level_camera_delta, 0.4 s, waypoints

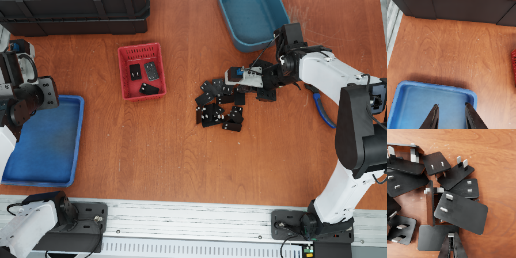R 146 833 340, -59 81 4, -4 -8 100, 5. L -336 724 298, -8 82 57, 99 0 13, 30. Camera 855, 2 96 26, 100 -2 0

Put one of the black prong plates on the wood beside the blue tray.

R500443501500500500495 L500500500500500500499
